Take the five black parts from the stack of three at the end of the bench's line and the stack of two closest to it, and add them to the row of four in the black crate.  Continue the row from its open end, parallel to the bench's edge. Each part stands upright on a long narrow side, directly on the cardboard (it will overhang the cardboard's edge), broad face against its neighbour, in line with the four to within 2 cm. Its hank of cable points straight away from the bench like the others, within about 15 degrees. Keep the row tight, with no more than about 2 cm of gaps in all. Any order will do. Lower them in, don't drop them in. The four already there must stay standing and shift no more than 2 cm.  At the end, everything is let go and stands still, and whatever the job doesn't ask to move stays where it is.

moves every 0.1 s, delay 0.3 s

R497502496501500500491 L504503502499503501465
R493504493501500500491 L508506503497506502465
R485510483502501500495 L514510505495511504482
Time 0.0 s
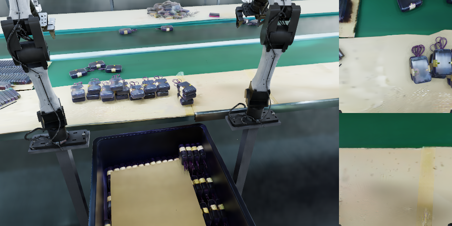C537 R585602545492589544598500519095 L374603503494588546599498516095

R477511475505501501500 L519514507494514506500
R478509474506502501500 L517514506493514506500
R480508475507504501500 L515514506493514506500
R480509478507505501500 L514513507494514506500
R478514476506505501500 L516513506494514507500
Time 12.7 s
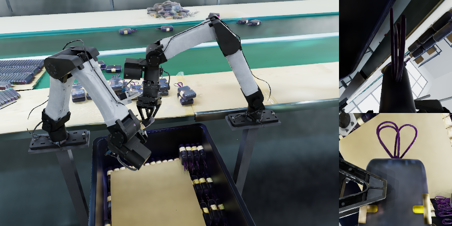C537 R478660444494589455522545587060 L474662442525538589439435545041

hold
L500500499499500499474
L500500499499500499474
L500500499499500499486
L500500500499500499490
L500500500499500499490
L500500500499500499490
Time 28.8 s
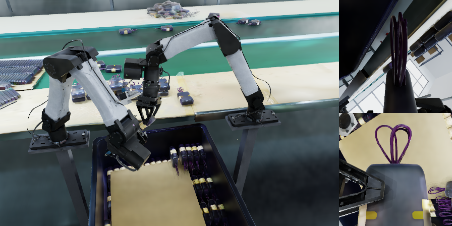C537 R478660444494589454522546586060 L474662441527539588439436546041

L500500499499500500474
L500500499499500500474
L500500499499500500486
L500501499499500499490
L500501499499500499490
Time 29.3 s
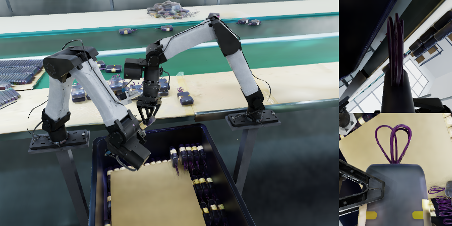C537 R478660444494589454522546586060 L474662441527538588439436546027

L500501499499500499490
R500500501501500500525
R500500501501500500525
R500500501501500500517
hold
hold
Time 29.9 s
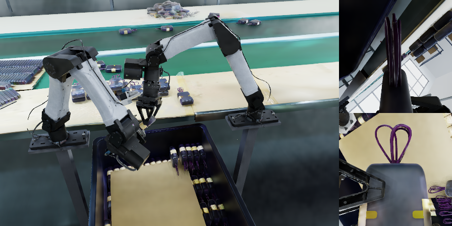C537 R479660444494589454522546586075 L474662441527538588439435546025

hold
R501489506
R502478512
R504471523504504501500 L499505497498497499490
R507468534507508503500 L497510494495495498490
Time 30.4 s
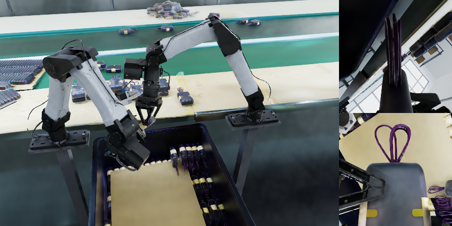C537 R479660444495589455522545586084 L474662441527539588439436547025

R509472531508508503500 L497511493495495499490
R511476532511512505500 L498518493491491498490
R513485533513515504500 L498525492488488498490
R513493538515519504500 L502526495485484497490
R508493542517521506500 L506524499483483497490
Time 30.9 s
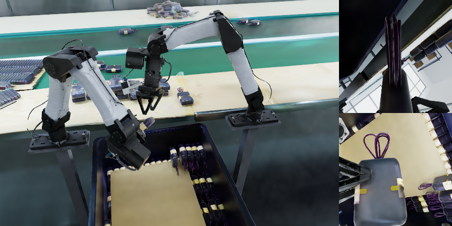C537 R479653453490591461528541587084 L473663441524542587435441547025

R504492544518522508500 L511521505482481496490
R503491543519523509500 L514520507481481496490
R502490543519523509500 L515520507481482496490
R502491544519524509500 L516520505481483496490
R502490545520524509490 L516520504481483496490
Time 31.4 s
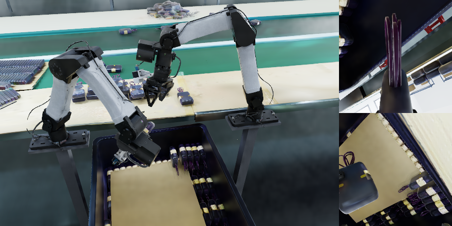C537 R485652466482597481546525585084 L475669440512557581423454544025

R504491546520524509490 L516520504480483495490
R504489546520524509494 L517520504480482495490
R505489547520524510500 L517520503480482495490
R505488547521524510500 L519520502480483494490
R506488547521524510500 L518520501479483494490
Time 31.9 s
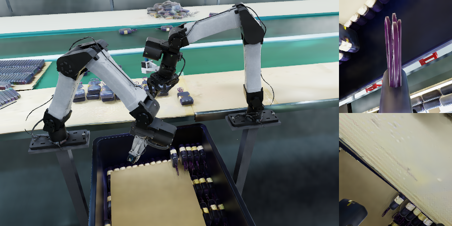C537 R488651481476597508566511575075 L481673445499574567411469534025

R506486548521524510500 L518520502479483494490
R507486549521525510500 L521520502479482494490
R508486549522525510500 L522520501479482494490
R509487549522524510500 L522520501479482493490
R509499548521522509500 L521521500479483493490
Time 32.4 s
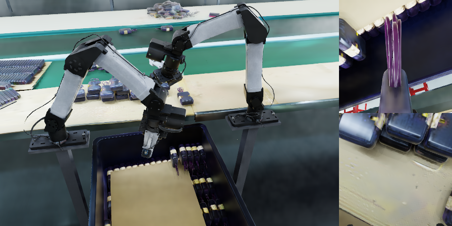C537 R491651496476590535583500556075 L486677448493588547403482518025

R508510548519521508500 L522522500479483493490
R506511537515516506500 L520519498483487495490
R501517526511510505500 L521525498483487494490
R498520518508506504500 L523531499482485493490
R498514513506504504500 L521542499484487494490
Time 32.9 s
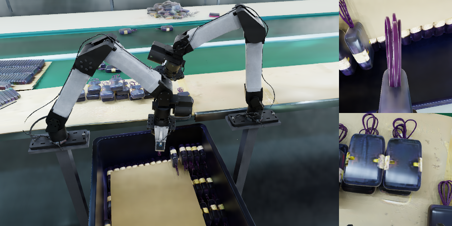C537 R495652512482579558594497533075 L491682452491596526400491500025

R499508511505503503500 L519549499487490495490
R499499508504503503500 L516545496491494495490
R500497507504502502500 L514542494493496495490
R502497507504502501500 L512537495495497495490
R502497507504502501500 L508536497496497497490
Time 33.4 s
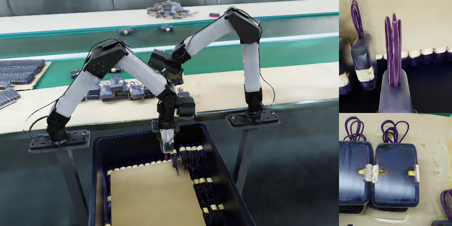C537 R495658516483576563596498528075 L495694454492599510401493487025

R503498505503502500500 L504535497496498498490
R503499503 L503531497496498499490
R502499502 L503527497496498499490
L503524498496498499490
L503522498496498499490
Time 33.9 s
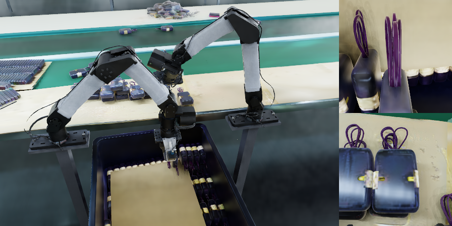C537 R495657517483574565596499527075 L497704453495600508401496485025

L502521498497498499490
L502521498497498499490
L501521498497498499490
L500519498497498500490
L500516498497498500490
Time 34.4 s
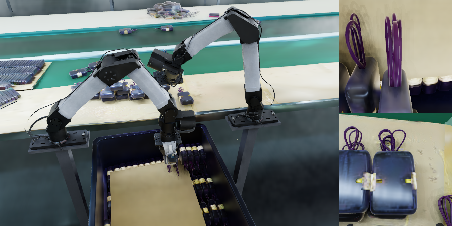C537 R495657518483573566596499526075 L497709453495600508401496485025

L499515497497498500490
L500513497497498500490
L499513497497498500490
L499513497497499500490
L499512498497499500490
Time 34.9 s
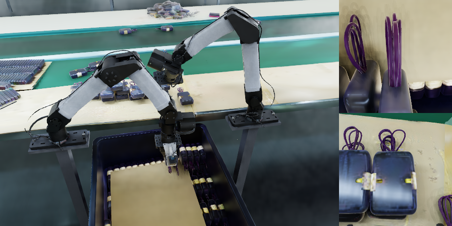C537 R495657518483573566596499526074 L498711453496600508401497485025

L499507499
L500503500
hold
hold
hold
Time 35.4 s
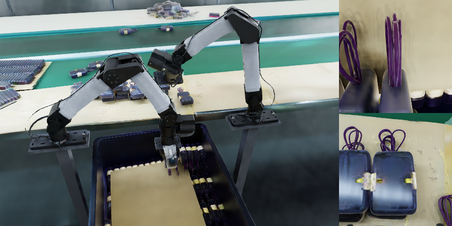C537 R495657518483573566596499526074 L497714452496600505401496484025

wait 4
R501509500500500500494
R502517500500500500494
R502524502
R499524504
R496522505
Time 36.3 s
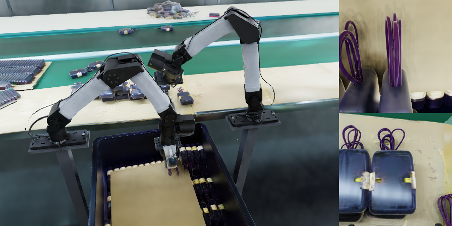C537 R496658518484574566596498526070 L498714452496600505401497484025

R493517507
R491512507501498502500
R491509507
R492507504
R494506501
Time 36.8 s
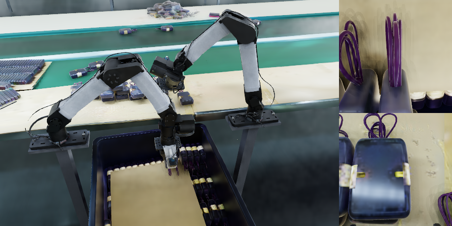C537 R498666520485574566597497525069 L498714452496600505401497484025

R495505500
R496505500
R496505500
R497506499
R500505500
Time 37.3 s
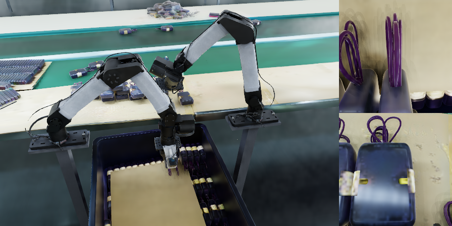C537 R497666521484573567597499525069 L498714452496600505401497484025

R503503502
R506501503
R506499504
R503496503
R500493502
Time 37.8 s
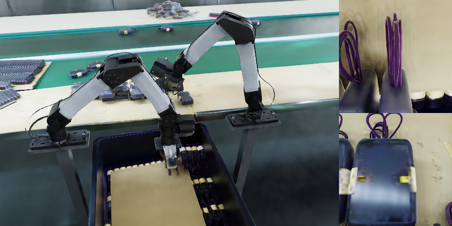C537 R497668521484573566596497526069 L498714452496600505401497484025

R500493501
R500493500
R500493500
R500493500
R500493500
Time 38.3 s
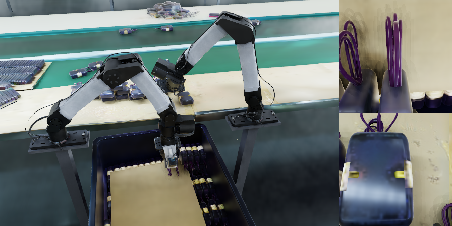C537 R498670522484573566596497527069 L497714452496600505401497484025

R499493500
R499495500
R500498500
hold
hold
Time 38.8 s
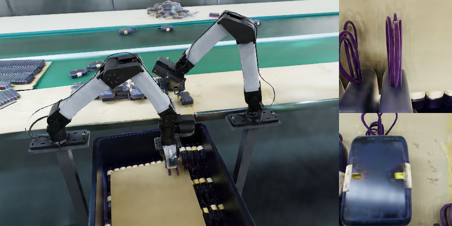C537 R498668522483573566596498527069 L497714452496600505401497484025

R498500499 L500502500
R496500498 L500504500
R493500497 L500505500
R490499496500499501500 L500506500
R490499497 L500505500500500500514
R492500498 L501505500500500500507
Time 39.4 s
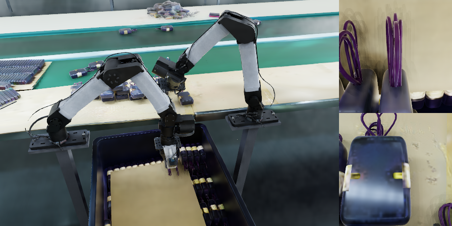C537 R499668522483573566596498527069 L497714452496600505401497484025

R493501498 L501505500
R493501498 L501505500
R493501498 L501504500
R493501498 L502502500
R493501498 L503500500
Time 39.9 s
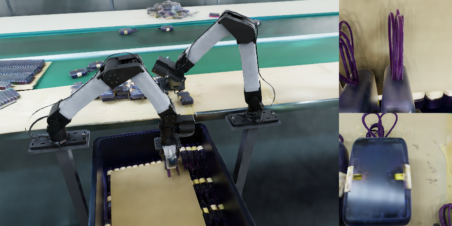C537 R498668522483573566596498527069 L497715452495600505401496484031

R494502503 L502500500
R496504508
R497503512 L501495500
R496501514 L501490500
R497500517 L501484500
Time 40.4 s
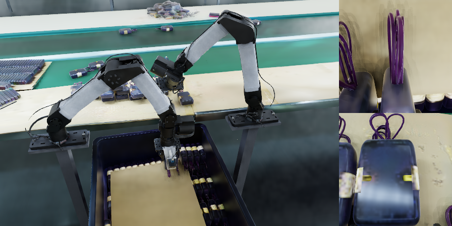C537 R496667522482573566596499527069 L497716452495600505401496484031

R497501518 L501478500
R497501517 L502465500
R497502517 L505453500
R498501513 L505441499501501498500
R498501508 L503437498503503499500
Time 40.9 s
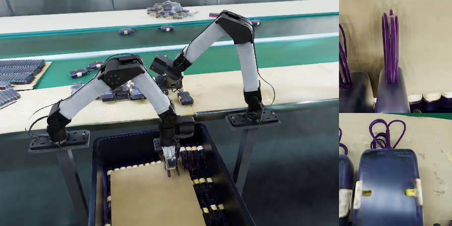C537 R495668526482573566596499527069 L496715452494600505401494484031

R498501505 L501449498503503499500
R499501504 L495456496506506501500
R499501504 L490461493509509503500
R499501504 L487464489512513505500
R499501503 L486465489514514505500
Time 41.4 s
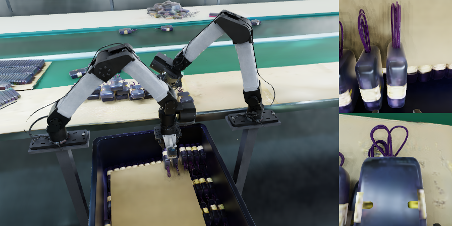C537 R495668529482573566596499527069 L497699453495600507401496484031

R499500502500500500479 L485469492514514505529
R500500501500500500479 L483472495515513505529
R500489499500500500488 L482474496515513505515
R501478496500500500488 L483474496515514505500
R501465491499499500488 L486475496514513504500
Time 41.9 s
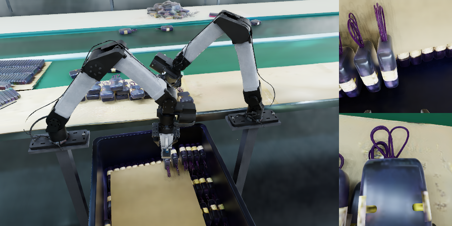C537 R495668530482573566596499528061 L494691449492597521400492498052

R501453485498498500490 L487475497513512503500
R502446483498497501490 L488477498512510503500
R499455470494492500490 L487476498512511503500
R500470458489488498490 L487475497513512504500
R503486465490489496490 L488478498511510503500
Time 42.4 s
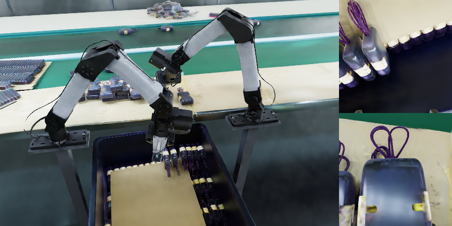C537 R494661529483575564596497529060 L490686446491592537402486512060

R503495463489487495490 L488477497512510503500
R501498462488485495490 L487476498513511503500
R497496456486482496490 L485474497514513504500
R494494453484480498490 L485473496515514505500
R493492453484480498490 L486472496516514505500
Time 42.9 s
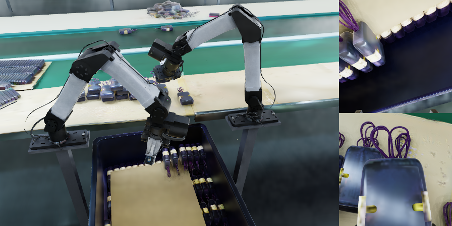C537 R492655517477582553591499541060 L487682444493587550404480522060

R494493453483479498490 L486472497516514505500
R494494452483479498490 L484472498516514505500
R495496452483479497490 L484471499517514505500
R495498451483478496490 L485471499517514504500
R495500451483478496490 L485471498517514504500
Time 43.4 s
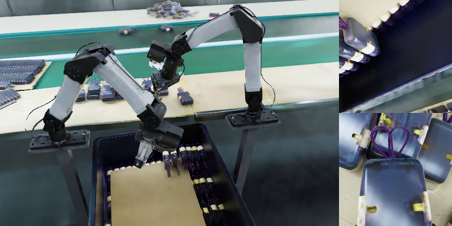C537 R489658502473591530580504561060 L484677441498577563411470533060

R496504451482478495490 L485471498517514505500
R499508450482478493490 L485470498517514505500
R499507450482478493490 L485470498517514505500
R499505449482477494490 L484469498517514505500
R499504448481477494490 L485469498517514505500
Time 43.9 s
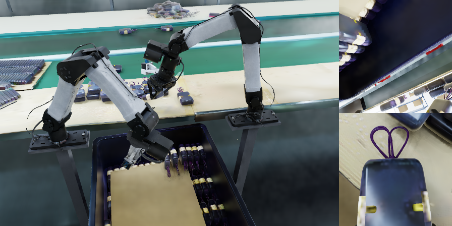C537 R485658486471596504563515576060 L480672438505565575419459541060

R500504448481477494490 L485468499518514504500
R501504447481478494490 L486469500518514504500
R502504446481478494490 L486470502518514504500
R505501459485483495490 L490474504514511503500
R505497462487486495490 L495479510511508502500
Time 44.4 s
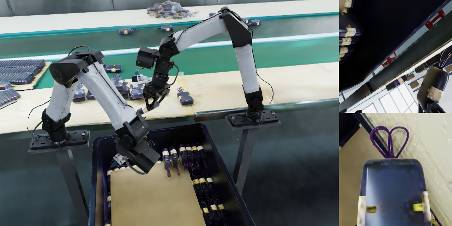C537 R481662470479596479543528586060 L475667434515552584429447547060

R506494465489488496490 L499483514508506501500
R504494464490489496490 L500486516507506501500
R505496465490490496490 L501488514506505500500
R507497473492492495490 L502488512505504500500
R508495478493495495490 L503489510504504499480
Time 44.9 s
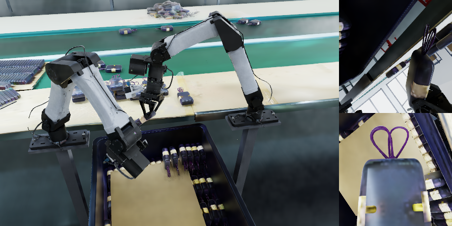C537 R478664457487592464528538588060 L473664435523543587437438547060

R508493481495497496490 L503489509503503499480
R507492481495497497490 L502489509503502499490
R506492481496498497490 L503489509503502499500
R506492482496499497490 L501489509503502500500
R506492482496499496490 L501490509503502500500
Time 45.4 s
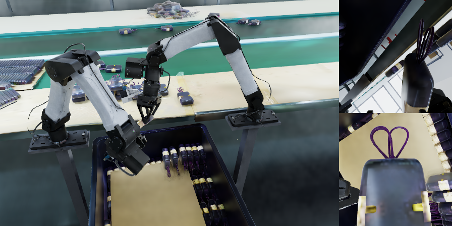C537 R477663450491591459523542588060 L473664438525541588438437547040

R506493482496499496490 L500490509503502500500
R505493482496498497490 L499489509503501500500
R505493482495498499490 L499489508504501500500
R504492482495497499490 L498488508504501500500
R504493482495497500490 L498488508504501500500
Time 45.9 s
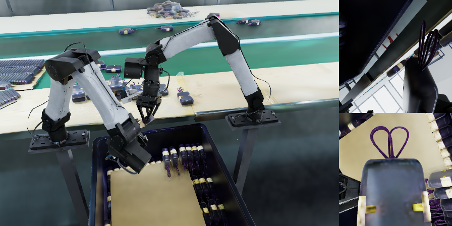C537 R478662449493591459525541588060 L474665439526542587438438548040

R504492482495497500490 L498488508504501500500
R504493483495497500490 L498489507503501500500
R503493484494497500490 L498492506503500501500
R501492486494497501490 L498496506503500502500
R499495496 L499499501
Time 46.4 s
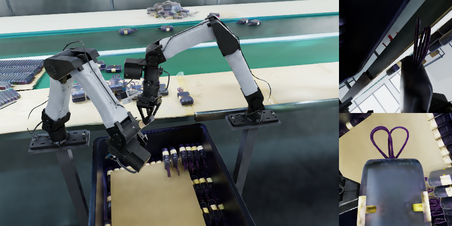C537 R478663448494591460525540588060 L475664440527541587438438548040

R498499511502502501490 L499501496
R500502514504503500490 L499501496
R500502513504503500490 L499501497
R501502511504502499490 L500502497
R502502508504501499490 L500502497
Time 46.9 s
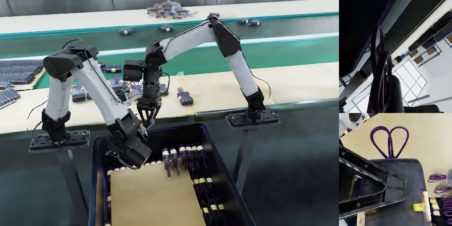C537 R479660440496588452520548586060 L474662442526538589438436546040

R502502505503501499490 L500502497
R502501503 L500502498
R502500502
hold
hold
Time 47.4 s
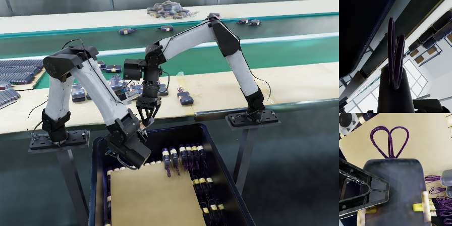C537 R478661443495589454522546586060 L474662442526538589439436546040

hold
hold
hold
hold
hold
hold
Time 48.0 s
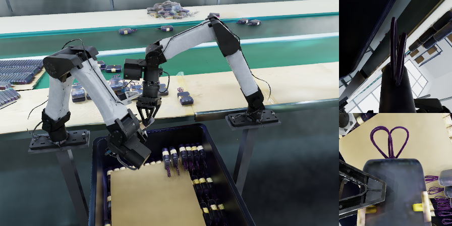C537 R478661444495589455522545587060 L474662442526538589439436546040

hold
L501500499500500499474
L500500500500500499474
L501500499500500499486
L501501499500500499490
L501500499500500500490
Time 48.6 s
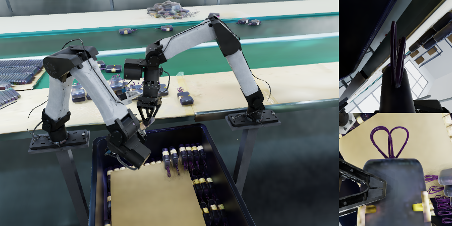C537 R479661444495589455522545587060 L474662442526539589439436546027

L501500499500500499490
R499500499500500500525 L501500499
R499500499500500501525
R499500499500500501517
L501498501
L501497501
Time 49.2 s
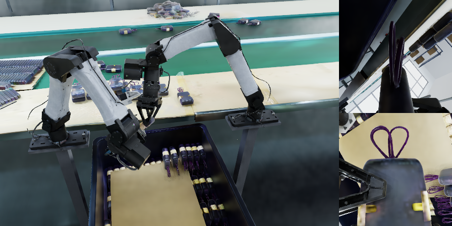C537 R479661444495589455522545587075 L474662442526539589439436546025

R500502500 L501497501
R502491505 L500497501
R502480511 L500497501
R508473522504505501500 L499503498497497499490
R513467529507509503500 L496509494495495498490
R513473524508508503500 L496510494495495499490
R518488524511511502500 L495517494491491499490
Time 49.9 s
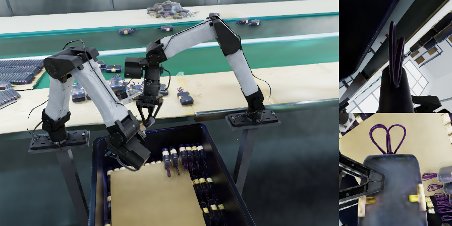C537 R479659445495589455524544586084 L474663442526539588439436546025

R520504525514515501500 L494522494488488498490
R523513529517519500500 L498523497484485497490
R517507531519522504500 L500522501482483497490
R511502532520523507500 L504520505481481496490
R510501533520523508500 L507519507481481495490
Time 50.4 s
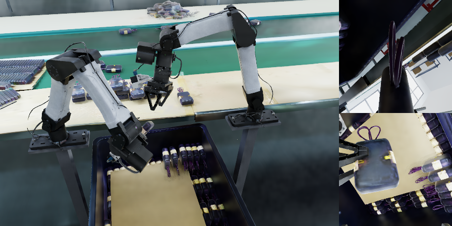C537 R488651454487593466534537587084 L474667439521547586431444547025

R510502532520523507500 L508518506480482495490
R511503532520523507500 L508518505480482495490
R512503532521524507490 L509517504479482495490
R513502533521524507490 L511515503479483494490
R513501533522524507495 L512515503479483493490
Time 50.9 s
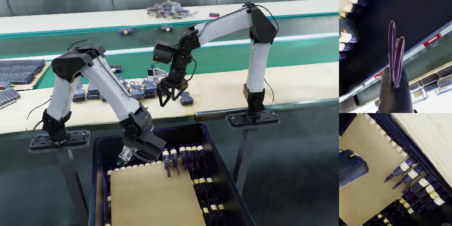C537 R498652466477597490555521581084 L476672442506563577418459540025

R513500534522524507500 L512515503479483493490
R514499535522524507500 L513514502479483493490
R516499536522525507500 L515514501478483492490
R517498536522525508500 L515514500478483492490
R518497536523524508500 L515514500478482492490
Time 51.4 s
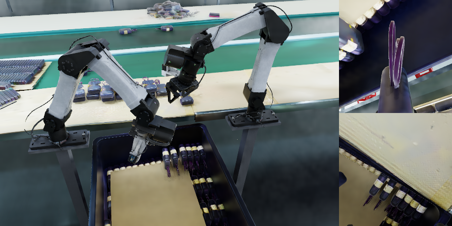C537 R506653476473595518574508567075 L478677446495579561408472528025

R519498536523524507500 L516515500478482492490
R520498537523524507500 L517516500478482492490
R519507538522523507500 L517519500478483492490
R519516537521521506500 L517520499478483492490
R512512529517515505500 L515516497483488493490
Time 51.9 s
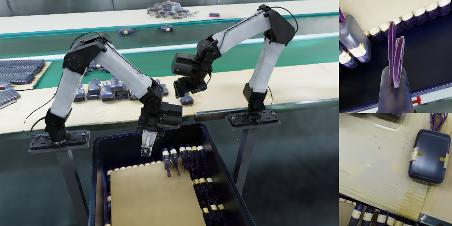C537 R516654487477586545589500546075 L482680449490591539402485510025

R502515522513509504500 L517521497483488492490
R496519518510506504500 L519526498482486492490
R496516515508504502500 L518537499483488492490
R496509511507502501500 L516545499486490493490
R495500509507501502500 L515540495490494493490
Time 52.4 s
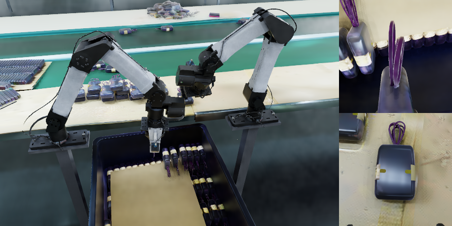C537 R522660495482578561596500529075 L484687452490598520401491494025

R497498508507501501500 L511538493492497495490
R500499508507501499500 L508534494494498496490
R501499508507501498500 L507532495495498496490
R501500507506501497500 L505528496496498496490
R501500505504501498500 L504524496496498497490
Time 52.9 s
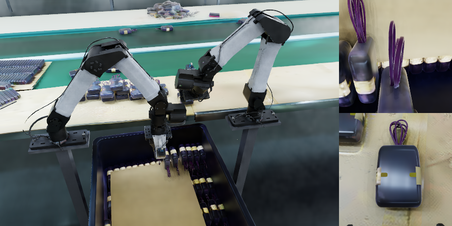C537 R521663497481576562596503527075 L487701453492599509401494485025

R500499503 L504520497496499497490
R499498501 L504518497496499497490
L503517497496499497490
L502516496496499498490
L500517496496499499490
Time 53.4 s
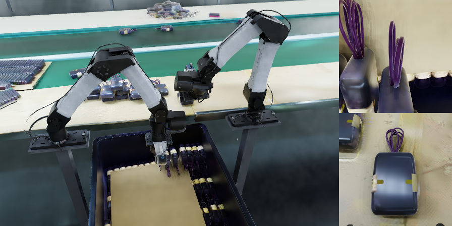C537 R521663498483573566597499526075 L488709452494599508401495485025

L500516496496499499490
L500513496496499499490
L502509496496499498490
L502507497496499498490
L501507496496499498490
